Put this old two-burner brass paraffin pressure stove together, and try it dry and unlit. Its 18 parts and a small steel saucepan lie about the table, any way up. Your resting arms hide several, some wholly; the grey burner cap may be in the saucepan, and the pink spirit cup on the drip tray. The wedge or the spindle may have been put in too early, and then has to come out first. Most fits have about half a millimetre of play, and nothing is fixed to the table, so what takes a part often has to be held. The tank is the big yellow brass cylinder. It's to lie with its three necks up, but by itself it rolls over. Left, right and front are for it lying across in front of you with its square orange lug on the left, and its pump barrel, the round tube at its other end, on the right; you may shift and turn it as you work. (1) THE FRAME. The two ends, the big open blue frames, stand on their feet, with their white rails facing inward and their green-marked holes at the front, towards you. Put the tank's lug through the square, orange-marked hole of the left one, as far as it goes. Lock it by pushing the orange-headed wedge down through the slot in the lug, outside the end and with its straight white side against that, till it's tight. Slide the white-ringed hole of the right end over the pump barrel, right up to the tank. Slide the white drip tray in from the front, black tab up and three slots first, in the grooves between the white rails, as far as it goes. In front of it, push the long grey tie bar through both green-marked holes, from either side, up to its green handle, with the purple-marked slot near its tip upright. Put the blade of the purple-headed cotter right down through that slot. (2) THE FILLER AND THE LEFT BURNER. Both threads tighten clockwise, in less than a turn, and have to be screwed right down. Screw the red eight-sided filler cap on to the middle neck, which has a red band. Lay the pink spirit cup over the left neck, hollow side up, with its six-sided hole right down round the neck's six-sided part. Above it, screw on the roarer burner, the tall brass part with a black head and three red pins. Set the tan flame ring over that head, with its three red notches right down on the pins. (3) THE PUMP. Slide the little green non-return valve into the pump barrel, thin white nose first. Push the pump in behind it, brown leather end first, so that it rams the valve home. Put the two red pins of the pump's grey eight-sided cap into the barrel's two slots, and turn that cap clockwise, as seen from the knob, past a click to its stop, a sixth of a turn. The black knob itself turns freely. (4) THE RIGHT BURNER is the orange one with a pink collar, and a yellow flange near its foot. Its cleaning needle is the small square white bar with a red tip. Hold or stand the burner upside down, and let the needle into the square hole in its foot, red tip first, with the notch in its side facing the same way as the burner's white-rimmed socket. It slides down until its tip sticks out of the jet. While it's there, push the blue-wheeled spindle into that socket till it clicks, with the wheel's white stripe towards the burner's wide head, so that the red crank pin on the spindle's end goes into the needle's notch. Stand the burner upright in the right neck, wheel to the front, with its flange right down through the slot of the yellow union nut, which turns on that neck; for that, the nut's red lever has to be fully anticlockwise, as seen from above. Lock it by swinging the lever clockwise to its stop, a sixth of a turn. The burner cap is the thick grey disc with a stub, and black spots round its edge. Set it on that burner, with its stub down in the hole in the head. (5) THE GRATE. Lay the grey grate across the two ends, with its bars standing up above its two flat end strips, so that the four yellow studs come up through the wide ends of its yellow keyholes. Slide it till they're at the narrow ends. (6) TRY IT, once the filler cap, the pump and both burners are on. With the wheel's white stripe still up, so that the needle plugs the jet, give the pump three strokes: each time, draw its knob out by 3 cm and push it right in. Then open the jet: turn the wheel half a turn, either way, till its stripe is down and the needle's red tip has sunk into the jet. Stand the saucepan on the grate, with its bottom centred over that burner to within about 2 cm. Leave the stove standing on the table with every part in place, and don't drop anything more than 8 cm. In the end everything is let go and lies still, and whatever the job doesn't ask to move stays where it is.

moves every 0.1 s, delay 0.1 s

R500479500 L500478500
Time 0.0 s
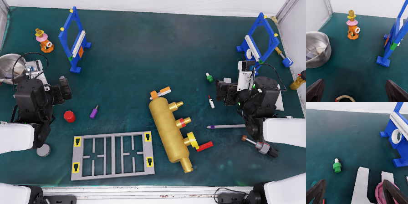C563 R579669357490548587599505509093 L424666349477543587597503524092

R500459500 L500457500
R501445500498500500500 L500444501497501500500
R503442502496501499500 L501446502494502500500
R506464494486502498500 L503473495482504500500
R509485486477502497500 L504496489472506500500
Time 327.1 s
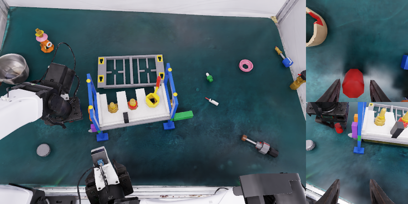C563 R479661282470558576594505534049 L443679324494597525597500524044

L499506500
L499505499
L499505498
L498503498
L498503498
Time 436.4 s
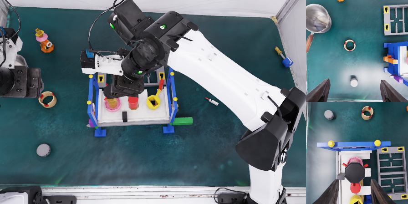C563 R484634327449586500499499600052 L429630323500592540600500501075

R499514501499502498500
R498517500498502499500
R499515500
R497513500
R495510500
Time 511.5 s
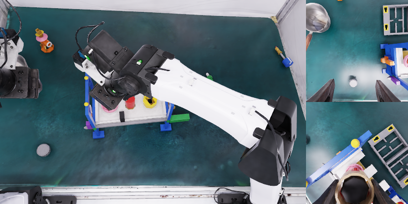C563 R477641327458586529555499584063 L430630323500592540600499501061

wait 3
R502495499
R504491497
R510479493
R516468489
R514468491
R509472494
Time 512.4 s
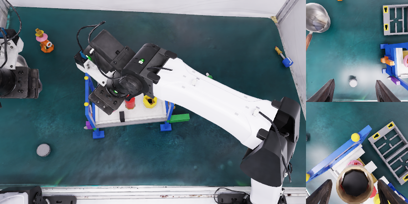C563 R479639326459587528555499584075 L430630323500592540600499501061

R505482497
R504492497
R503494498
R501493499
R500493500
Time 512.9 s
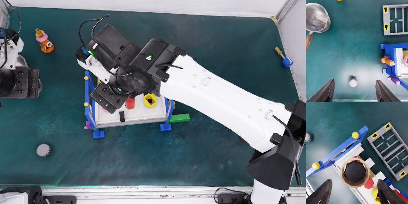C563 R481635325459587528555499584075 L430630323500592540600499501061

R500494500
R500497500
hold
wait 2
R513494506501502502500
R526490511501504502500
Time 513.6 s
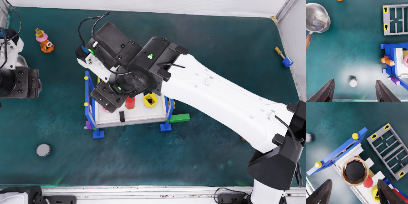C563 R481633325458586528555499584075 L430630323500592540600499501061

R538488516501506503500
R529493514501505502500
R528500513501504502483
R528505513501504502483
R534507514500504502489
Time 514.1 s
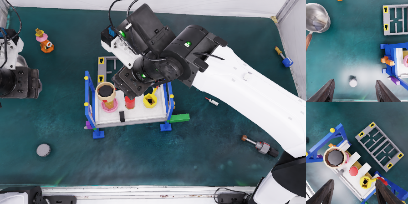C563 R494627330457584534562500578064 L430630323500592540600499501061

R526503514501503502500
R526502514503504503482
R527506513503504503482
R534510513502505503490
R526507514502504503500
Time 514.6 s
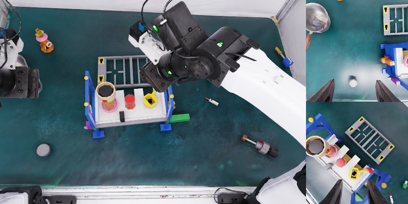C563 R509626334458582538568501573041 L430630323500592540600499501061

R526508514503504503487
R527512513504504503487
R533516512503505503492
R526512512503504503500
R524512513505503503500
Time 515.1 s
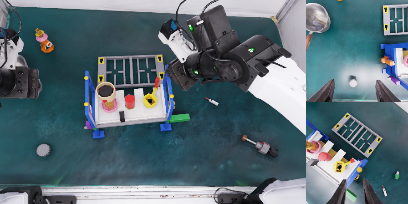C563 R524628338459580544576502565028 L430630323500592540600499501061

R525516513505504503500
R532522512505505503500
R524516512504504503500
R522517513505504503500
R523519514506504503500
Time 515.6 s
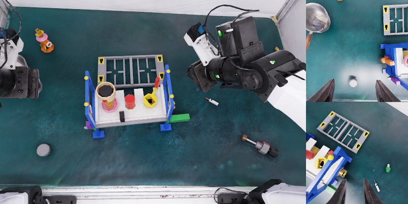C563 R537633342461577551581502558028 L430630323500592540600499501061

R530526513506505503500
R524520511505504502500
R521520512506503502500
R521522513507503502500
R527530513507504502500
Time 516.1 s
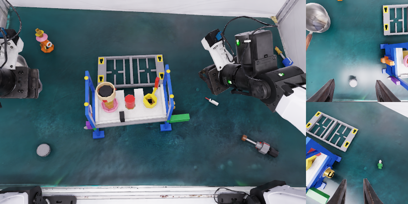C563 R548640344464573558586502551028 L430630323500592540600499501061

R521524511505504501500
R518522513506503501500
R518523514508503502500
R524533514507504502500
R520528511505503501500
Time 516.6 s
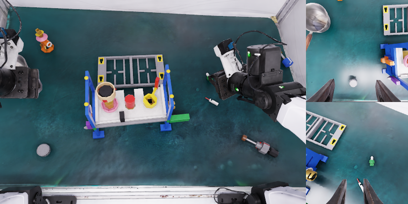C563 R559649347468570564590501544028 L430630323500592540600499501061

R515528514506502501500
R513532517506501500500
R516542515505502500500
R514536513503502500500
R508529513504500500500
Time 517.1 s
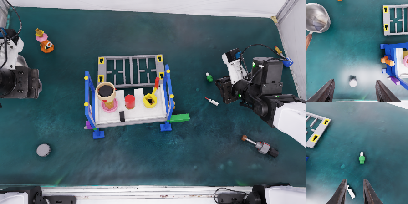C563 R567661351472567569593500537028 L430630323500592540600499501061

R503523514505499500500
R502525511504499500500
R502527507
R501523506
R501520505
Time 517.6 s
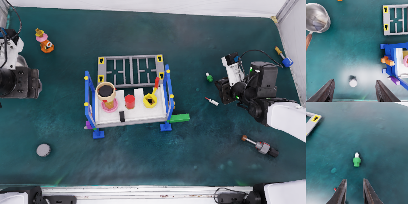C563 R569668355473564571593499536028 L430630323500592540600499501061

R501520503
R501521501
R501522500
R501523499
R501521498
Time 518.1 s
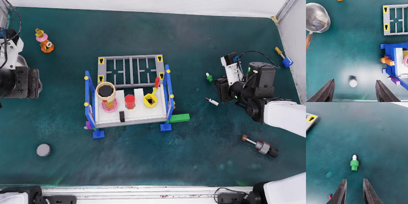C563 R570670358473563573593499536028 L430630323500592540600499501061

R501518496
R500516495
R500515495
R500516494
R500516494
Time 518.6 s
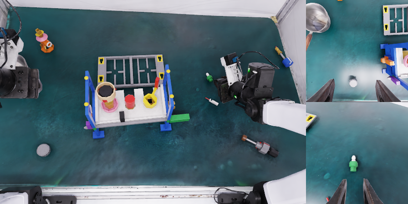C563 R570671359473562573593498536028 L430630323500592540600499501061

R500514495
R500508498
hold
hold
hold
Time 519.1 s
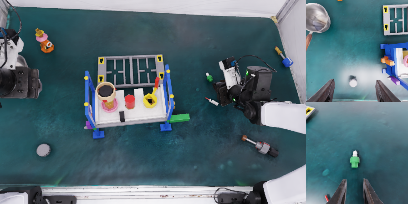C563 R570675357472564572593499537028 L430630323500592540600499501061

hold
R500502498
R500501499
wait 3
R499504503
R498506506
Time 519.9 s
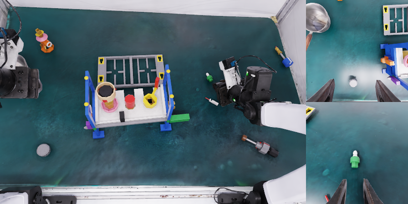C563 R570675357472564572593499537028 L430630323500592540600499501061

R497507508
R497501509
R498495513503501501500
R497493515504501501500
R496495516504501501500
